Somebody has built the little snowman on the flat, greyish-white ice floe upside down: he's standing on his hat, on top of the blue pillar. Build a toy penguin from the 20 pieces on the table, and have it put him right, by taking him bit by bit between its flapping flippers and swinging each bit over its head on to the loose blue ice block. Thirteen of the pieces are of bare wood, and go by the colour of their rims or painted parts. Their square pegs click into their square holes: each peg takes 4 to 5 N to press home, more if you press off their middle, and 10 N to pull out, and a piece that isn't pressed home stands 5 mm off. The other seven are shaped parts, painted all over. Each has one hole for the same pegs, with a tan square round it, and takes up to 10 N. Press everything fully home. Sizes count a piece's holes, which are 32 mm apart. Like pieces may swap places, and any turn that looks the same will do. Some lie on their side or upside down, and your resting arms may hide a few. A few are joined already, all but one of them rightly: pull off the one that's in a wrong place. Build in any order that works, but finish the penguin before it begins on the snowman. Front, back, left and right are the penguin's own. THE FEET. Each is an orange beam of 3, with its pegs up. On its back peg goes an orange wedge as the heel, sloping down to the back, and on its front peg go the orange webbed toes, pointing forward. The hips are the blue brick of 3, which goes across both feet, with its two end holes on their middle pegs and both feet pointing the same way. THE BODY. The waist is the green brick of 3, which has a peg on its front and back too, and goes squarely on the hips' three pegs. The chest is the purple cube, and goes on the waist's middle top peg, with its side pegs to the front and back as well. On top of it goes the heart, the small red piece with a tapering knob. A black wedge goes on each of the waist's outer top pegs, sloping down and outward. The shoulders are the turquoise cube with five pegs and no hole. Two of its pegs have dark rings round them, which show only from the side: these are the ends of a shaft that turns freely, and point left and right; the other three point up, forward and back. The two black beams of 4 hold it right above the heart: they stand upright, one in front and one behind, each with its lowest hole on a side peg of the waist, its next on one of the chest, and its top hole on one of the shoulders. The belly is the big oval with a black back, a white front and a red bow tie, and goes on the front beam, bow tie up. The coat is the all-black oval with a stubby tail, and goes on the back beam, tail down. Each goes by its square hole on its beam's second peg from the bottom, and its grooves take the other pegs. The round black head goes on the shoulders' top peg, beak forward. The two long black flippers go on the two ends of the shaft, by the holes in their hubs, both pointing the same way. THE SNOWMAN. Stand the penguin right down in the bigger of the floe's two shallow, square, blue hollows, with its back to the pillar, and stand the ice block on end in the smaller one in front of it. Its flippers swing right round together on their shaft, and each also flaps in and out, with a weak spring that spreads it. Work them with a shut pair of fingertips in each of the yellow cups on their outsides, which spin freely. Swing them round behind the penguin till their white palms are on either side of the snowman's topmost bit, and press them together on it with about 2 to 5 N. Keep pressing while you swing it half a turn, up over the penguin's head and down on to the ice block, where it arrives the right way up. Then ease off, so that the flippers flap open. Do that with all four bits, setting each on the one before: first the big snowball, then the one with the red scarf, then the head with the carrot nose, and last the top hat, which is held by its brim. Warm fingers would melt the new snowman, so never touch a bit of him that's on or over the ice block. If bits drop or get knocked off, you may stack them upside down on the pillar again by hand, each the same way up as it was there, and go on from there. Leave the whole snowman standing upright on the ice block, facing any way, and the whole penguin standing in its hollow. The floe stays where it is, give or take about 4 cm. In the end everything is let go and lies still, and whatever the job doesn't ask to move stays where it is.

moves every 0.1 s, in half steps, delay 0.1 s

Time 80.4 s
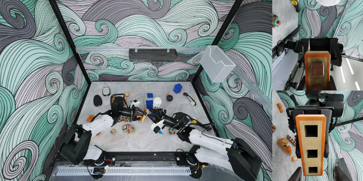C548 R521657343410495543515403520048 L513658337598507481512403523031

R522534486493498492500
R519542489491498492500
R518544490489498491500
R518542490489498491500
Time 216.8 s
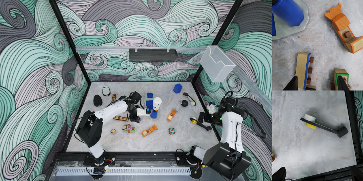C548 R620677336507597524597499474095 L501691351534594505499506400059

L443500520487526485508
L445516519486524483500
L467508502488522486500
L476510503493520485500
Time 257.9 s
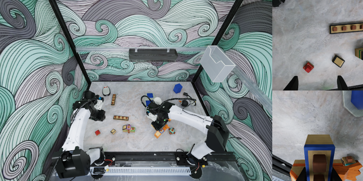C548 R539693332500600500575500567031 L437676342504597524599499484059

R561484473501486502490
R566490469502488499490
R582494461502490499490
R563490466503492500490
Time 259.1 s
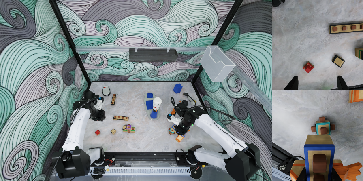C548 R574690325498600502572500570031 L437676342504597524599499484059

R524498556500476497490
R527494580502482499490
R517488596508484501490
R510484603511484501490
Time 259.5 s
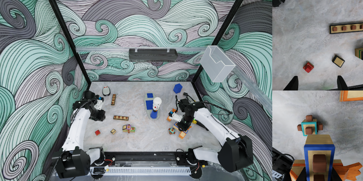C548 R580692333500600496567503574031 L437676342504597524599499484059

R505486604511486501490
R504488578508488501490
R506490574508490501490
R506488569507490499490
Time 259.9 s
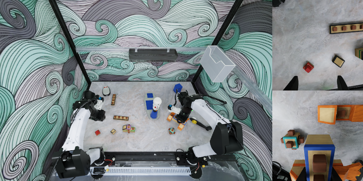C548 R581692347499600498564502577031 L437676342504597524599499484059

R506488571507492499490
R505490564507494499490
R507498547504494499490
R506504537504494499490
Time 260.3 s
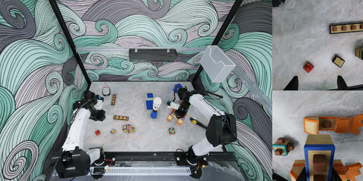C548 R581692355499600499563502578031 L437676342504597524599499484059

R506506529504494499490
R504504526506496500490
R504498523507496499490
R501502520507496499490
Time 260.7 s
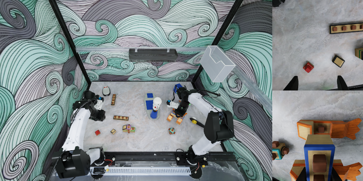C548 R582695359499600498562502578031 L437676342504597524599499484059

R502504517504496499490
R503510513
R504512510
R504506507
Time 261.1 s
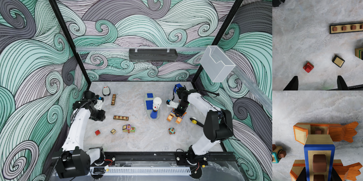C548 R582696361499600500562501578031 L437676342504597524599499484059

R504504502
R504502499
R504502499
R504500499
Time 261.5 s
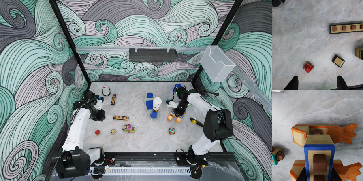C548 R582697362499600500562500578031 L437676342504597524599499484059

R504500499
R504500499
R504500499
R504500499
R504500499
R504500499
hold
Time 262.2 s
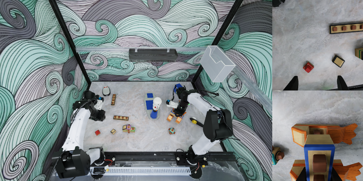C548 R582697361499600500561500579031 L437676342504597524599499484059

hold
hold
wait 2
R499502498503502500490
R497508500
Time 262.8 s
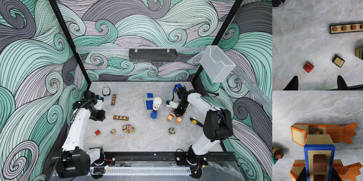C548 R582697361500600500561500579031 L437676342504597524599499484059

R494510500506504500490
R493508504508506501490
R494508505508506501490
R494504508508506501490
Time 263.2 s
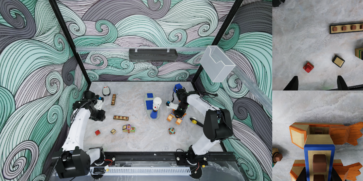C548 R583700360500600499562501579031 L437676342504597524599499484059

R494500511508504501490
R494500508508504501490
R494498508507502502490
R494494505506502500490
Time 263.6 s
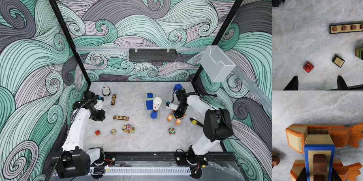C548 R583702360500600500562500578031 L437676342504597524599499484059

R492490507506502500490
R494490505
R494490505
R494490505
R494490505
R494490505
R493490504
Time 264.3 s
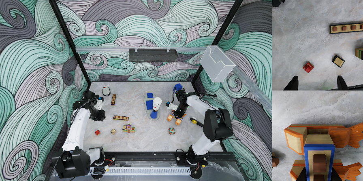C548 R583702361500600501563499578031 L437676342504597524599499484059

R494490505
R495492504
R498496504
R498496504
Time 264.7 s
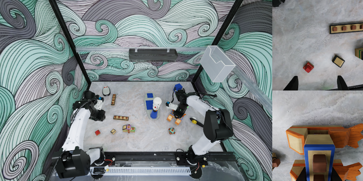C548 R582702361500600502563498578031 L437676342504597524599499484059

R498496504
R498496504
R500496503
R497496503
R498496501
R498496501
R500496503
R500496503
R500496503
R498498501
R497502503
R496504501
R496506501501500502490
R497506500
R497506497
R499504496
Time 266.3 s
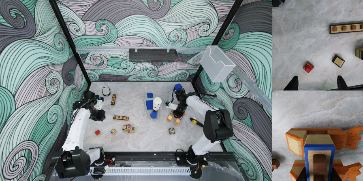C548 R582702362500600504563497577031 L437676342504597524599499484059

R499504496
R499504496
R499504496
R499504496
R499504496
R499504496
R497502497
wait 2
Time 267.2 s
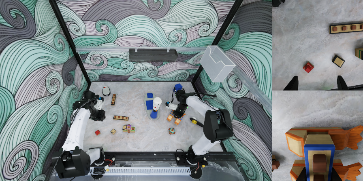C548 R582702361500600503563497577031 L437676342504597524599499484059

hold
R497504497
R496506495498498501490
R496506495
R497502500
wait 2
R496504501
R496510501
R496514501
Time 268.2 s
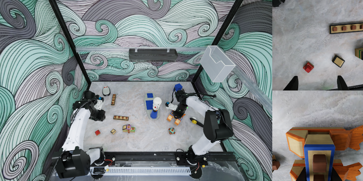C548 R581703361500600503563498578031 L437676342504597524599499484059

R497518500498498504490
R497518500
R497518500
R498514501
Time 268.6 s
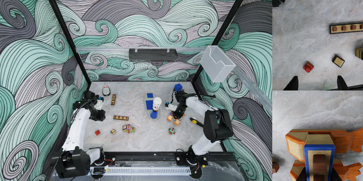C548 R581704361499600503563498578031 L437676342504597524599499484059

R500512500
R500512500
R500512500
R500512500
R500512500
R500512500
R499512498
R497512497
R497512497
R497512497
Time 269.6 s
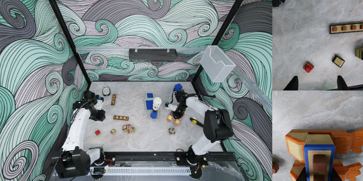C548 R581704361499600504563498578031 L437676342504597524599499484059

R497512497
R497512497
R500512497
R500512497
R500512497
R503508495496502498490
R508506491495502497490
R508506493495502497490
R506506498495502497490
R500506500
R497504500
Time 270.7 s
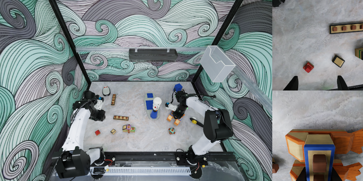C548 R581704361498600503563499578031 L437676342504597524599499484059

R497506497
R496506493
R501506492
R504506489
R508506491
R510506494
R506508495
R500512497
R499512496
R502512496
R502512493
R502512493
R502512493
R502512493
R503512495
R502512493
R502512493
R502512493
R502512493
R502512493
R502512493
R506508492
R509506492
R509506495
R506506498
R500506500
R496506501
R496506498
R496506493
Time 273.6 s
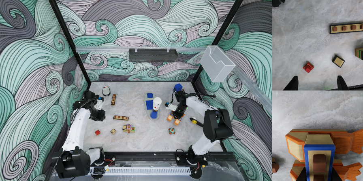C548 R581704361498600503562499578031 L437676342504597524599499484059

R501506489
R504506486
R509506489
R512506492
R510506499
R505506503
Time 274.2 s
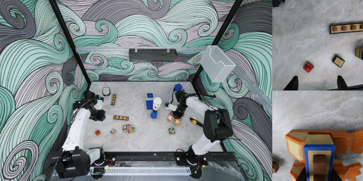C548 R581704361498600503562499578031 L437676342504597524599499484059

R500506503
R493506504
R493506495
R494506490
R498506486
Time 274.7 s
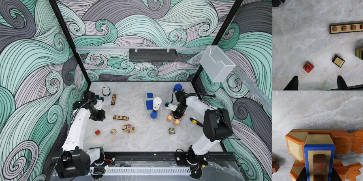C548 R581704361498600502563499578031 L437676342504597524599499484059

R504506483
R506506482
R504508489
R502512496
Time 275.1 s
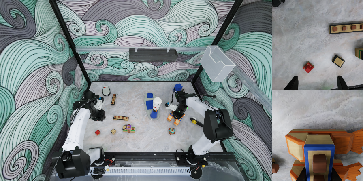C548 R581704361498600503563499578031 L437676342504597524599499484059

R503512497
R502510496
R503510495496502495490
R503512495496502495490
R503512495495502497490
R503512495495500497490
R503512495495500497490
R503512495495502497490
R503510495495502497490
R503510495495502497490
R503512495495502497490
R503512495496502495490
R502510496496502495490
R503510495495502497490
R502500496496500498490
R500490497
R498480501500500500490
R497470503
R497472503
R500472503
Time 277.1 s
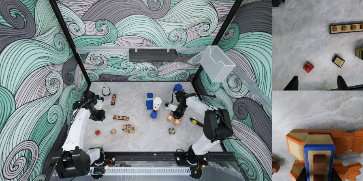C548 R581704361498600503563499578031 L437676342504597524599499484059

R500476503
R501476502
R500478503
R500478503
R501478504
R501478504
R500478503
R501478504
R501478504
R501478504
R500478503
R503470503504500499490
R504464505506502498490
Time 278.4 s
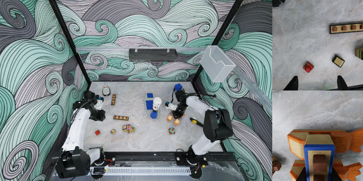C548 R581703361497600502563500578031 L437676342504597524599499484059

R503466503
R504468505506502498490
R503478503
R501486502504500499490
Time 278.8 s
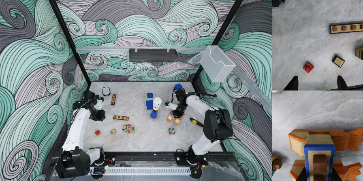C548 R581702361497600502563500578031 L437676342504597524599499484059

R501492502
R501492502
R501492502
R503492500
R502492499
R502492499
R502492499
R503490500
R503490500
R503490500
R503490500
R502490499
R502490499
R502492499
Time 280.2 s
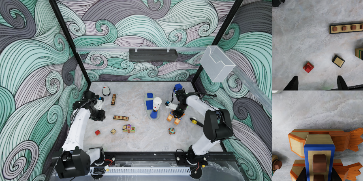C548 R581702361497600503563500578031 L437676342504597524599499484059

R502494499
R502494499
R503494500
R501494502
R501494502
R503494500
R501494502
R501494502
R501494502
R504494499
R506496498502500496490
R507498496
R510500496500500494490
R510498496500500494490
R509498498500500494490
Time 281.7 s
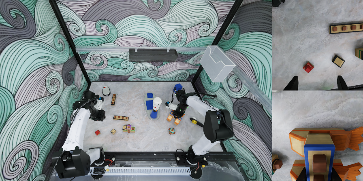C548 R581702361498600503563500578031 L437676342504597524599499484059

R507498499
R507498499
R507498499
R507496499
R507498499
R507496499
R506496498
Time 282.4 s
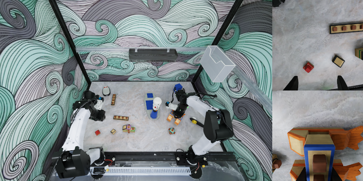C548 R581702361499600503563499578031 L437676342504597524599499484059

R504496499
R504496499
R504498499
R504498499
R504496499
R504496499
R504496499
R504498499
R505500496
R505504496
R505504496
R503502497
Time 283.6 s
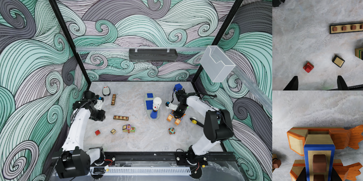C548 R582702360499600502563499578031 L437676342504597524599499484059

hold
hold
R501504502
R501508502503500497490
R501512502
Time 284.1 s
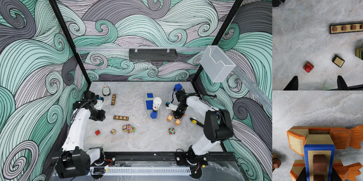C548 R582703360499600502563499578031 L437676342504597524599499484059

R501514504
R500514506
R500514506
R500512503
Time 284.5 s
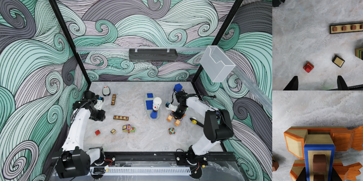C548 R582704360500600503563498578031 L437676342504597524599499484059

R500512500
R500512500
R500512500
R500512500
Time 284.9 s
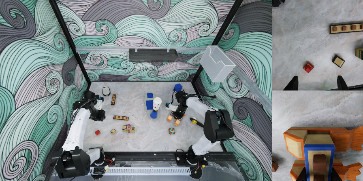C548 R582704360500600504563497578031 L437676342504597524599499484059

R500512500
R500512500
R500512497
R500512497
R500510497
R500510497
R500510497
R500510497
R499508496
R496506493494500500490
R498506491494500500490
R499506490494502500490
R505504493
R509502495
R508498501
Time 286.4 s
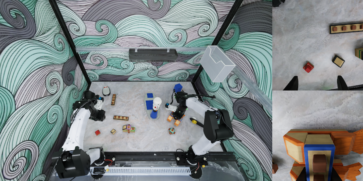C548 R581705360500600503562497578031 L437676342504597524599499484059

R505498503
R501498504
R497496505
R496494501
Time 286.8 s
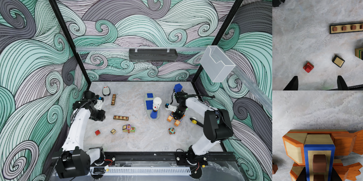C548 R581706360500600503562498578031 L437676342504597524599499484059

R496494498
R500498500
R506500500
R504500499
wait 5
R502506499
R500512497
R504520489495500497490
R508528482490500495490
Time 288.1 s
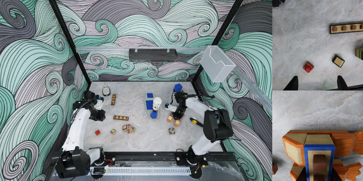C548 R581706360501600503562497578031 L437676342504597524599499484059

R512532474486500493490
R514536467482500492490
R514542461479500491490
R516548454477500491490
R517546456475500487490
R516544454474500485490
R517546456478500487490
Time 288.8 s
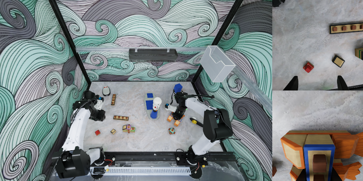C548 R581707360501600503562497578031 L437676342504597524599499484059

R519546455482502489490
R519546457482500492490
R517546459483500496490
R517546459478500496490
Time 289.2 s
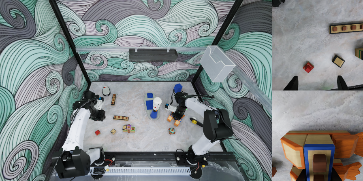C548 R581707360501600503562497578031 L437676342504597524599499484059

R516544457473500497490
R516542457472500492490
R516544454470500489490
R516544454475500490490
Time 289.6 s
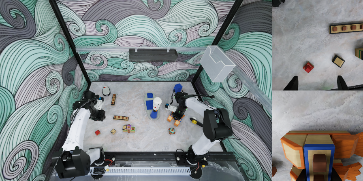C548 R581707360500600502562498578031 L437676342504597524599499484059

R516544454480500489490
R516540460481500490490
R515534466485500492490
R512524477489500494490
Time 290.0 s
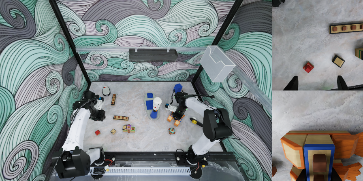C548 R582707360500600502563499578031 L437676342504597524599499484059

R508516482493500495490
R502506490497500497490
R500496500502500499490
R502490499
R502484499
R502486499
R502490499
R502490499
R502490499
R502490499
R502490499
R502490499
R502490499
R502490499
R500490500
R498492501
R497492505
R495492510
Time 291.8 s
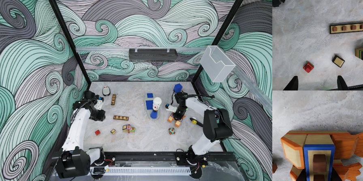C548 R582707359502600501563499578031 L437676342504597524599499484059

R495492510505500503490
R495494510505500503490
R495500510505500503490 L502502499497496500500
R494508511505500503490 L503504497496492498500
R494506511505500503490 L509512492493482495500
R494504511505500503490 L515520490492474494500
R495504510505500503518 L522530483487464491500
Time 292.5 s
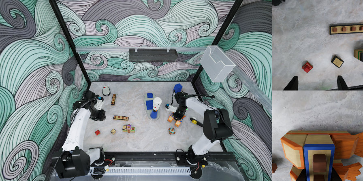C548 R583707359502600501563498578031 L437676342505597524599498488059

R495504510505500503518 L524536479484456490500
R495504510505500503516 L524536479484450490500
R495504510 L524536479485446492500
R495504510 L524536482485442492500
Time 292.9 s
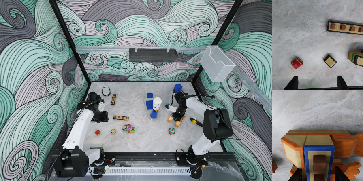C548 R582707359502600501563498578047 L442681339506598517600492506059

R495504507 L524536482486440493500
R496504501 L524536485486440496500
R497504500 L522538483486438499500
R496502498 L522538483486438499500
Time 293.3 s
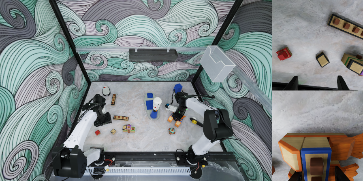C548 R582707360501600503563497578047 L448686336507599511594490531059

R497500500 L520540483486438502500
L520540483484438503500
R496500498 L520540483485438505500
R496500498 L520540483487440506500
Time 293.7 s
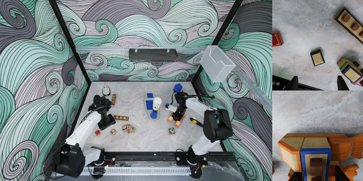C548 R582707360501600504563496578047 L453691334506600505583492555059

R496500498 L517540483488442508500
L506530489491456508500
L499530493494466508500
L495530497497476508500
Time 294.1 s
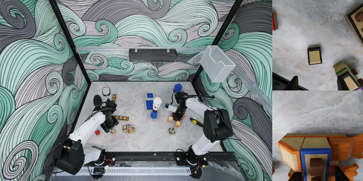C548 R582707360501600504563496578047 L457695332505600501570496571059

L495532494497484508500
L495530494495488507500
L493522495497492505500
L493520495498494507500
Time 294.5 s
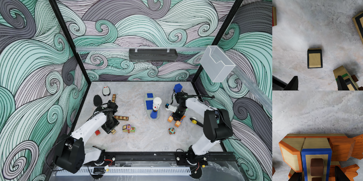C548 R582707360501600503563497578047 L458699332504600500563498578059

L492522494498496507500
L492526494497498505500
L490524495497498505500
L490518495497498505500
